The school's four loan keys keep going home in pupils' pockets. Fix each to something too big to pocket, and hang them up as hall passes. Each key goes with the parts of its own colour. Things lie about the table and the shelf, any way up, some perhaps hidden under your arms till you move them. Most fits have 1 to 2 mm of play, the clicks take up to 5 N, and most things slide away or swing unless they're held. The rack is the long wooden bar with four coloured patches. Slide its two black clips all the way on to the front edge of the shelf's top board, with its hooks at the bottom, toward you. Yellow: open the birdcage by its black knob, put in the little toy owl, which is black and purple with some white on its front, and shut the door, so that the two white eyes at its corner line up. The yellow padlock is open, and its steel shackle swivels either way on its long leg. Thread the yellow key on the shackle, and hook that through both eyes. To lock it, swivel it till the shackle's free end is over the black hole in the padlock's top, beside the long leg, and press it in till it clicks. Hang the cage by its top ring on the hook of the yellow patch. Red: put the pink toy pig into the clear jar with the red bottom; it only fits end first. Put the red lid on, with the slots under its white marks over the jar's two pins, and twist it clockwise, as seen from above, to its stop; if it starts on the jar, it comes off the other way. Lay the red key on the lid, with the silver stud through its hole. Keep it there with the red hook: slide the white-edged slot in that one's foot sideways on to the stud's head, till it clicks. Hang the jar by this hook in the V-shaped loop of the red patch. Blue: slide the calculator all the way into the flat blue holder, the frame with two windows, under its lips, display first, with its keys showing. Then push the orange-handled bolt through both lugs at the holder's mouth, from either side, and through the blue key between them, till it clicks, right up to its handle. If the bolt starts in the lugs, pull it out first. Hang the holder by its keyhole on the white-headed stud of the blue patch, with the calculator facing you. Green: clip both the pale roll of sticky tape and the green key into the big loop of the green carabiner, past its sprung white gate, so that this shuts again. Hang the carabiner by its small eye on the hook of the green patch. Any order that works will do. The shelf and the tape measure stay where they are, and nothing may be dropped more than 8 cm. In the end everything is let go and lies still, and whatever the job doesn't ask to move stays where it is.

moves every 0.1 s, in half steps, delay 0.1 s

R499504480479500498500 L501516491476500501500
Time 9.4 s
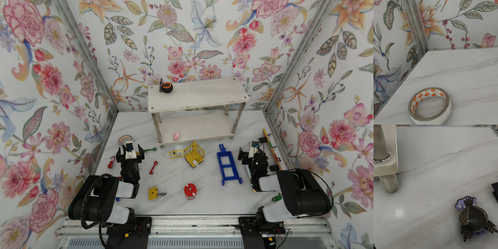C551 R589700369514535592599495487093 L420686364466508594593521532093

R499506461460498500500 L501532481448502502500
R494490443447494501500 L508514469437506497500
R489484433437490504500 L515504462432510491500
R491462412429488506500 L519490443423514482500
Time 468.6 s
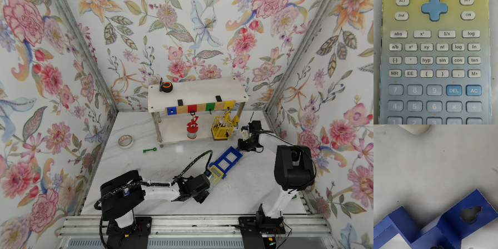C551 R578712377480593530598521500000 L516718319539586534568498427080

R497538476484500502500
R495538475484500502500 L493500496
R497538476484500502500 L488498492
R497538476484500502500 L487498491
R497538476484500502500 L487492491498502499490
R497538476484500502500 L491486492
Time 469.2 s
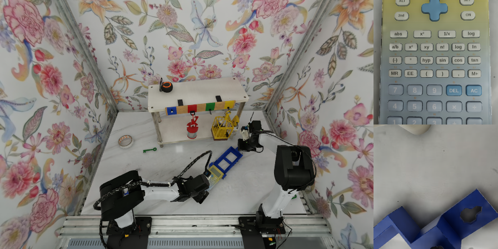C551 R578712377480593530598521500000 L516718319539585534568498427080

R497538476484500502500 L498484499
R497538476484500502500 L502484504499500497490
R495538475484500502500 L507486507
R495538475484500502500 L512486511
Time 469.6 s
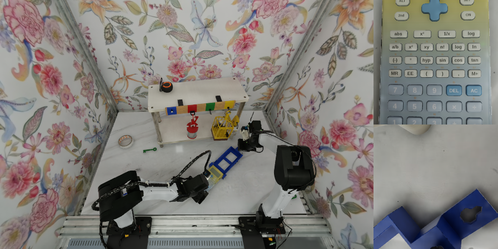C551 R578712377480593530598521500000 L515718319539586534568497427080

R497538476484500502500 L517486514
R497538476484500502500 L522486517
R497538476484500502500 L524488518
R497538476484500502500 L524492518
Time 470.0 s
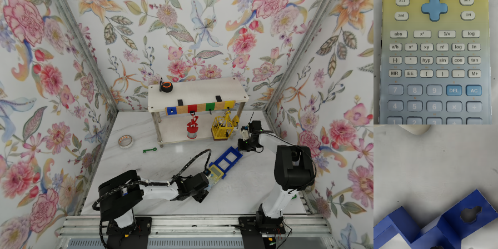C551 R578712377480593530598521500000 L516717320540585534568497427080

R497538476484500502500 L517494511
R497538476484500502500 L513494509
R497538476483500501500 L511492505
R497538476484500502500 L511492505
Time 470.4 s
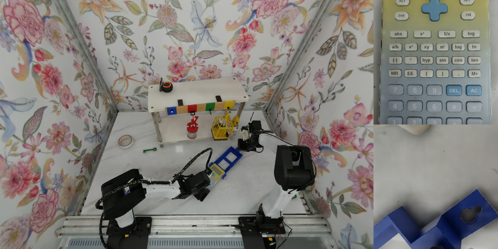C551 R578712377480593530598521500000 L518718321540585534568497427080

R497538476484500502500 L511492505
R495538475483500501500 L511492505
R497538476484500502500 L508492506
R497538476484500502500 L503496502
R497538476484500502500
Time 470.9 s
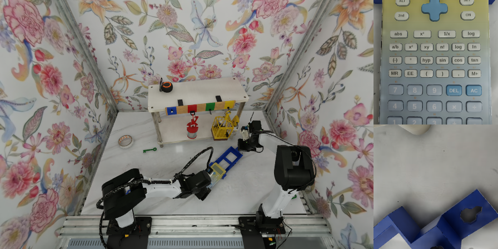C551 R578712377480593530598521500000 L519716322541585534568496427080

R497538476484500502500 L497502498
R497538476483500501500
R497538476483500501500
R497538476484500502500
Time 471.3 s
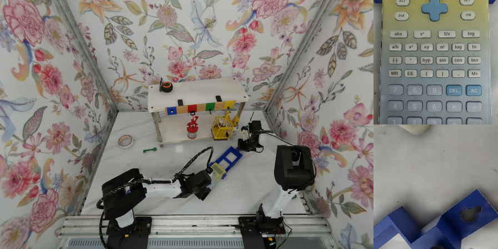C551 R578712377480593530598521500000 L519717322540585534568497427080

R497538476484500502500
R497538476484500502500 L503502502
R497538476484500502500 L507506504
R497538476483500501500 L507508507
R495538475483500501500 L508508510
R497538476484500502500 L511504512
R497538476484500502500 L513504513
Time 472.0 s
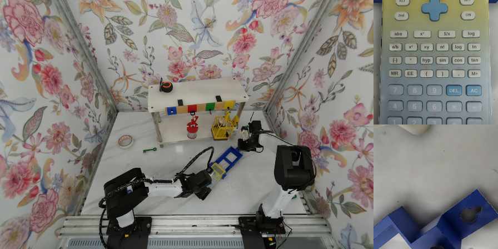C551 R578712377480593530598521500000 L519718323540585534568497427080

R497538476484500502500 L514502514
R497538476484500502500 L513502513
R497538476483500501500 L513502513
R497538476483500501500 L513502513
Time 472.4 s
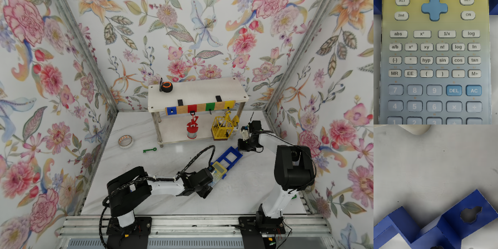C551 R578712377480593530598521500000 L521718325540585534568497427080

R497538476484500502500 L511502509
R497538476484500502500 L511502509
R497538476483500501500 L511502509
R497538476483500501500 L509502508
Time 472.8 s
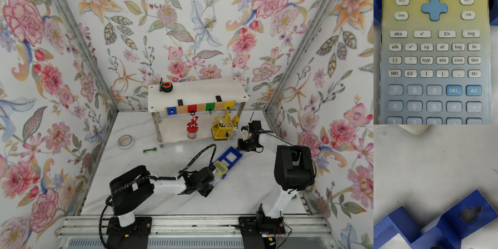C551 R578712377480593530598521500000 L523718326541585534568497427080

R497538476484500502500 L509500508
R497538476484500502500 L511500509
R497538476483500501500 L509500508
R497538476483500501500 L509500511
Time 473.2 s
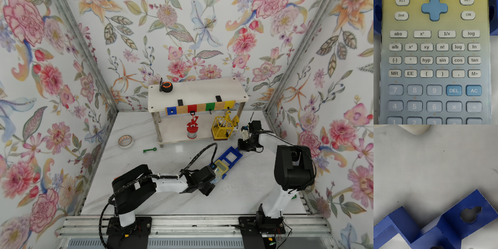C551 R578712377480593530598521500000 L525718328541585534568497427080

R497538476483500501500 L509500511
R497538476484500502500 L511500509
R497538476484500502500 L512500511
R496538473483500501500 L516500513
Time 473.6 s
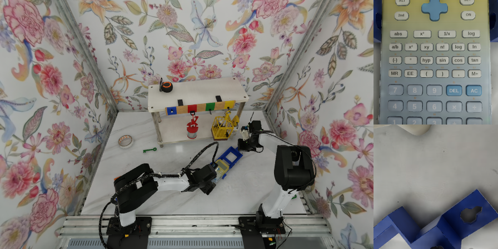C551 R578712377480593530598521500000 L526718329540585534568497427080

R496538473483500501500 L514500512
R496538473483500501500 L509500508
R496538473483500501500 L507500504
R496538473483500501500 L505500503
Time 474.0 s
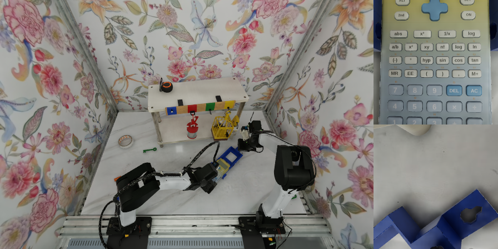C551 R578712377480593530598521500000 L527718330540585534568497427080

R496538473483500501500 L505500503
R496538473483500501500 L505500503
R496538473483500501500 L503500502
R496538473483500501500 L503500502
R496538473483500501500
R496538473483500501500
R496538473483500501500
R496538473483500501500
R496538473483500501500
R496538473483500501500
R496538473483500501500 L503500502501500498514
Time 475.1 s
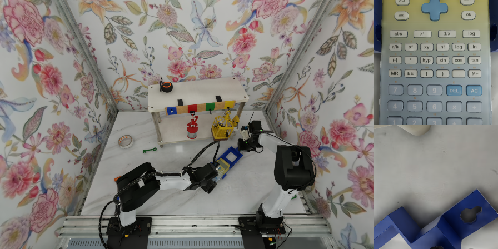C551 R578712377480593530598521500000 L527718330540585534568497426080

R496538473483500501500 L503500502501498498513
R496538473483500501500 L494498494501498498512
R496538473483500501500 L479500484
R496538473483500501500 L469502475498500506500
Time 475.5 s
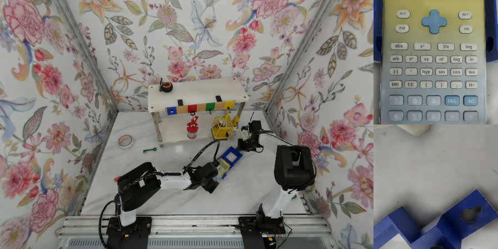C551 R578712377480593530598521500000 L529717332543584535568496427092

R496538473483500501500 L467504473497500508500
R496538473483500501500 L464500471497500508500
R496538473483500501500 L466494472498500506500
R496538473483500501500 L462496470500502507500
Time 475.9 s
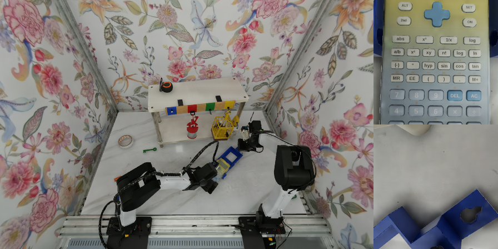C551 R578712377480593530598521500000 L528718331542584534569495427092

R496538473483500501500 L462496467500502507500
R496538473483500501500 L462498467500502507500
R496538473483500501500 L468498472500502507500
R496538473483500501500 L474498478500500507500
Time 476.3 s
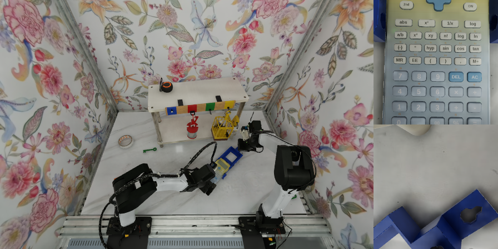C551 R578712377480593530598521500000 L525718329542584534568495427092

R496538473483500501500 L477500480500500507500
R496538473483500501500 L477500480500500507500
R496538473483500501500 L476500482500500507500
R496538473483500501500 L476500482500500507500
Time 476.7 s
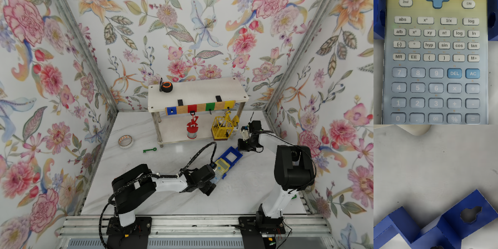C551 R578712377480593530598521500000 L525718328542584534568495427092

R496538473483500501500 L477500485500500507500
R496538473483500501500 L479502491500500507500
R496538473483500501500 L485506497500500507500
R496538473483500501500 L489506498
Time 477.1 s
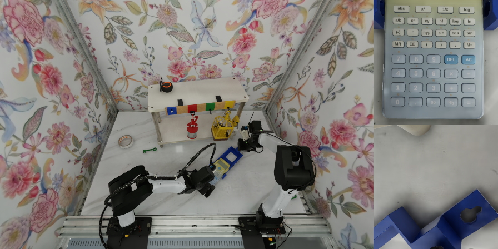C551 R578712377480593530598521500000 L523717326541585534568496427092

R496538473483500501500 L494504498
R496538473483500501500 L497504501
R496538473483500501500
R496538473483500501500
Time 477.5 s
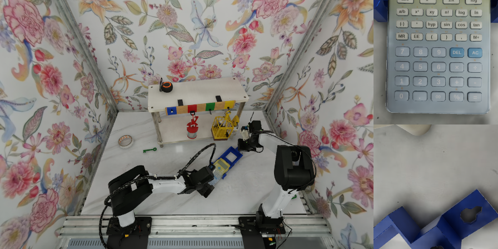C551 R578712377480593530598521500000 L522717326539586534569497427092

R496538473483500501500
R496538473483500501500 L501502498500500500460
R496538473483500501500 L501502498500502500460
R496538473483500501500 L505502503500502500463
R496538473483500501500 L510502507500502500483
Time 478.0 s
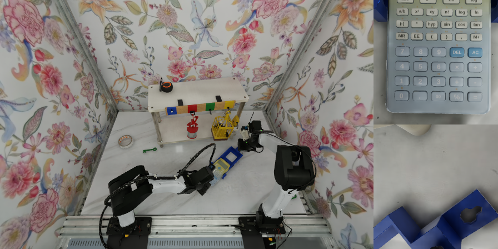C551 R578712377480593530598521500000 L522717326539586534568497427049

R496538473483500501500 L511502509500500500491
R496538473483500501500 L517500511
R496538473483500501500 L522500514
R496538473483500501500 L525500517
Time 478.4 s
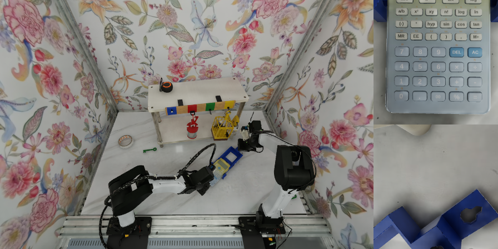C551 R578712377480593530598521500000 L522717326539586534568498427036

R496538473483500501500 L527500518
R496538473483500501500 L524500518
R496538473483500501500 L521502519
R496538473483500501500 L520502520
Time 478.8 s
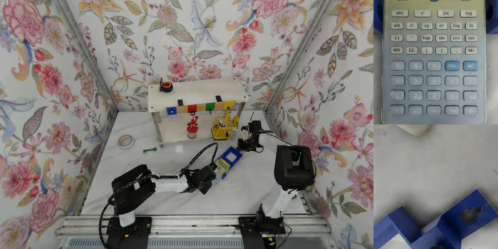C551 R578712377480593530598521500000 L524717327539586534568498427036

R496538473483500501500 L525502524
R496538473483500501500 L524502525
R496538473482500502500 L500500500500500500500
R494538472482500502500 L500500500
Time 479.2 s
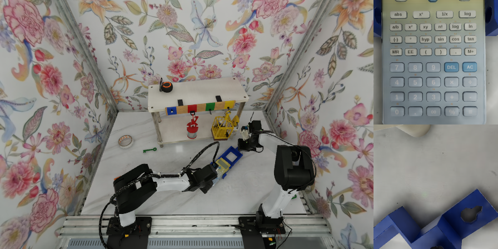C551 R578712377480593531598521500000 L525717328538586533568498426036

R494538472482500502500
R494538472482500502500
R494538472482500502500
R494538472482500502500 L506500506
R494538472482500502500 L509500508
R494538472482500502500 L512500511
R494538472482500502500 L516500515
R494538472482500502500 L521500519
R494538472482500502500 L523500520
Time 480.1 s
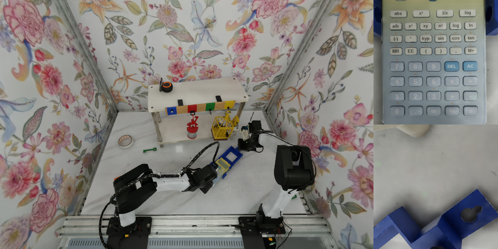C551 R578712377480593531598520500000 L525717328538587533568499426036

R494538472482500502500 L527500525
R494538472482500502500 L529500529
R494538472482500502500 L532500531
R494538472482500502500 L536500533502500494500
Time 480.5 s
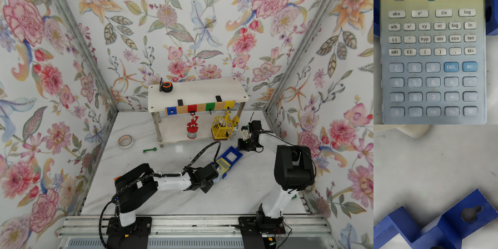C551 R579712378481593531598520500000 L526717328536588532567499426036

R494538470482500502500 L537500534503500492500
R492538468482500502500 L538500537503500492500
R492538466479500503500 L500500500500500500500
R491538463479500503500 L500500500
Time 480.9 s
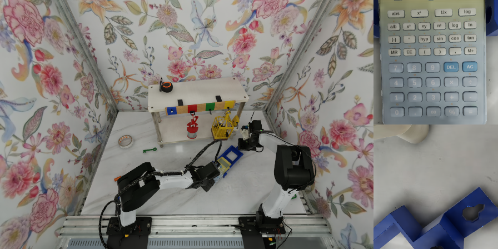C551 R579712378481593532598520500000 L527717330535588532567500426036

R491538463479500503500
R491538463479500503500
R491538463479500503500
R491538463479500503500 L504500505
R491538463479500503500 L509500508
R491538463479500503500 L512500511
R491538463479500503500 L517500514
R491538463479500503500 L521500519
R491538463479500503500 L523500520501500498500
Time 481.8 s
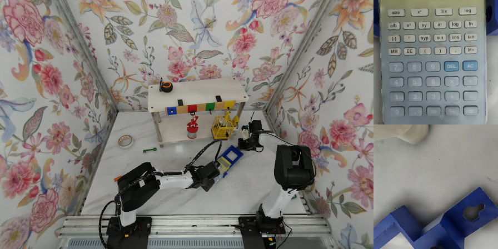C551 R579712379481593532598520500000 L527717330535588531567500426036

R491538463479500503500 L525500524
R491538463479498503500 L530500527502500494500
R491538463479500503500 L533500529503500492500
R491538463479500503500 L537500534503500492500
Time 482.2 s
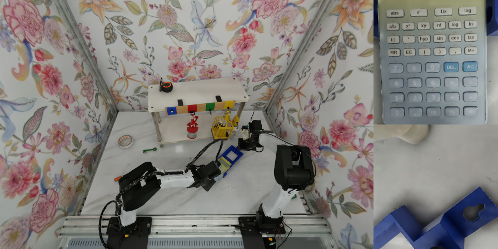C551 R579712379481593532598520500000 L527717330533589530567500426036

R491538463479498503500 L541500537504500491500
R489538462478498504500 L542500538505500489500
R488538461478498504500 L542500538505500489500
R488538461478498504500 L544502539505500489500
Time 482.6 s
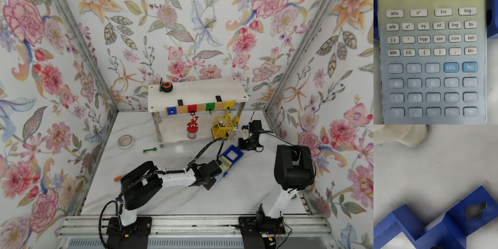C551 R579712379482593533598520500000 L528717331533590530567500426036

R488538461478498504500 L546502540505500489500
R486538460478498504500 L546502540504500486500
R487538458478498504500 L544506539503500488500
R487536458478498504500 L500500500500500500500
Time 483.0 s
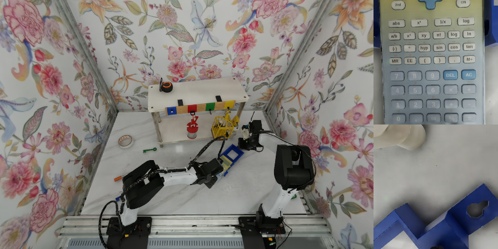C551 R580712380482592534598519500000 L530716333533589531568500426036

R487536458478498504500 L500500500
R487536458477498506500
R487536458478498504500
R485536457478498504500 L492502494
R485536457478498504500 L486502488
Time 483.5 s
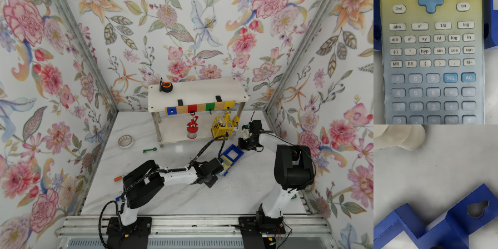C551 R580712380482592534598519500000 L530716333534589531568500426036

R485536457478498504500 L481504482498500503500
R485536457478498504500 L481502482495500504500
R487536458477498506500 L484498487
R485536457478498504500 L487494487496500502500
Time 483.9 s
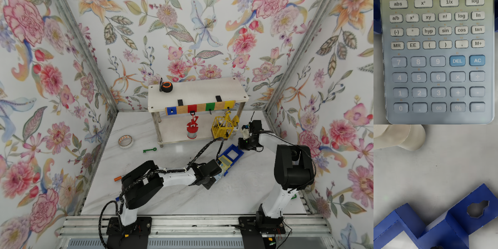C551 R580712380482592534598519500000 L527718332531590530568501426036

R487536458478498504500 L491496489493500503500
R487536458478498504500 L496500492491500506500
R487536458478498504500 L501502498491498506500
R485536457477498506500 L508504503489498505500
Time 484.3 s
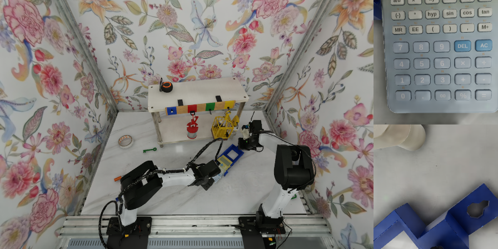C551 R580712380482592534598519500000 L525718331529591529568502426036

R485536457477498506500 L514502504491498503500
R487536458478498504500 L511508502492498502500
R485536457478498504500 L503510499492498502500
R487536458478498504500 L503510499493498503500
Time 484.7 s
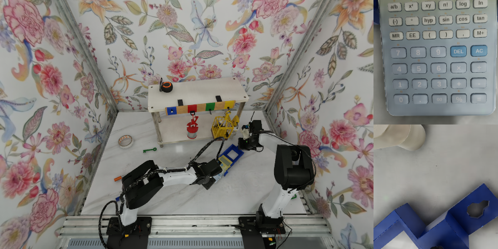C551 R580712380482592534598519500000 L526717331528592528567502426036

R487536458478498504500 L503508499493498503500
R485536457478498504500 L503508499493498503500
R485536457478498504500 L504506501
R487536458478498504500
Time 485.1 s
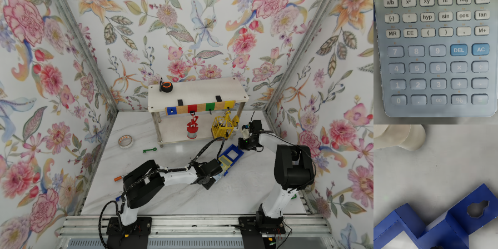C551 R580712380482592534598519500000 L526718331527593526568501426036

R487536458477498506500
R485536457478498504500
R485536457478498504500
R487536458477498506500
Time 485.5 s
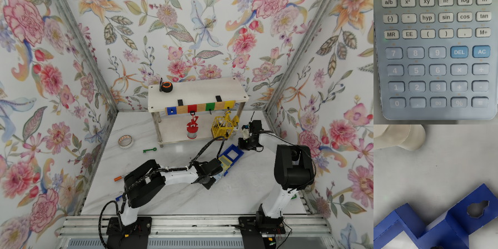C551 R580712380482592534598519500000 L526719331527593525568500427036

R487536458478498504500 L505500503
R485536457478498504500 L509498508
R487536458478498504500 L511498509501502498500
R487536458478498504500 L511498509
R487536458478498504500 L511498509
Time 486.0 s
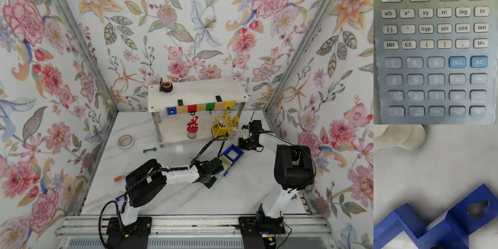C551 R580712380482592534598519500000 L528718332527593525568500427036

R487536458478498504500 L514498512
R485536457477498506500 L516496515503502495500
R485538457477498506500 L520494520506502494500
R487536458478498504500 L525492524508502491500
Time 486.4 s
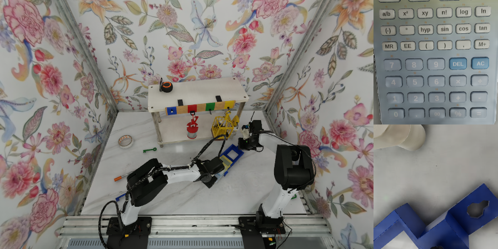C551 R580712380482592534598519500000 L528719332526594523568499427036

R487536458478498504500 L530492527511502491500
R485536457478498504500 L534492532512502489500
R487536458478498504500 L532488531512502489500
R487536458478498504500 L500500500500500500500
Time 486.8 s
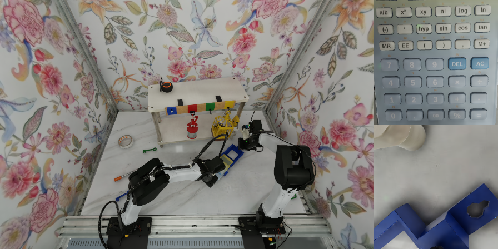C551 R580712380482592534598519500000 L530719333527594523568499427036

R487536458478498504500 L500500500500500500500
R485536457478498504500
R485536457478498504500
R487536458478498504500
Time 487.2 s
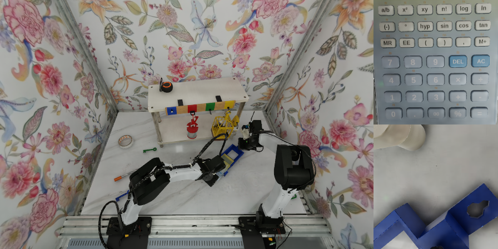C551 R580712380482592534598519500000 L530719334527593524569499427036

R487536458478498504500 L499496502503502499500
R487536458478498504500 L501490503
R485536457477498506500 L503488507506502499500
R485536457478498504500 L508488510506504499500
R485536457478498504500 L508486513507502497500
R487536458478498504500 L513486516507502497500
R487536458478498504500 L512490518507502497500
R487536458478498504500 L517490521507502497500
R487536458478498504500 L516494523507502497500
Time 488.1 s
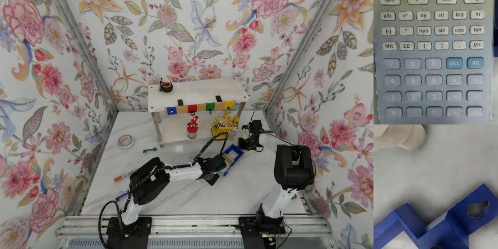C551 R580712380482592534598519500000 L532717335528593524569498427036

R485536457478498504500 L517496521509502497500
R485536457478498504500 L514498519508502498500
R487536458478498504500 L516498520509502497500
R487538458478498504500 L519494522511502495500
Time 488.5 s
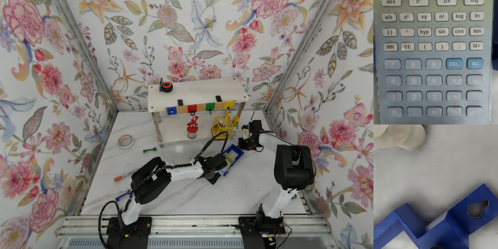C551 R580712380482592534598519500000 L534718336529592525569498427036

R485536457478498504500 L518494524511502495500
R485536457478498504500 L521492526511502495500
R487536458477498506500 L523492530512502493500
R487536458478498504500 L522492529512502493500
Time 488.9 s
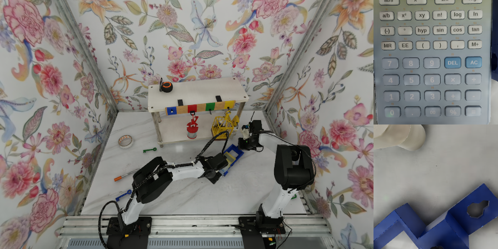C551 R580712380482592534598519500000 L535718337530592526568498427036

R485536457478498504500 L520492528512502493500
R485536457478498504500 L521492526512502493500
R487536458478498504500 L521492526511502495500
R487536458477498506500 L523492527511502495500
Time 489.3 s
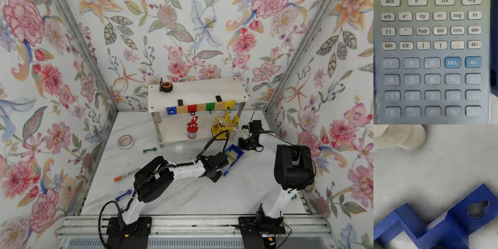C551 R580712380482592534598519500000 L537718339531591527568498427036

R487538458477498506500 L522492529511500495500
R485536457478498504500 L517494525511500495500
R485536457478498504500 L515494524511502495500
R487536458478498504500 L517496525509502497500
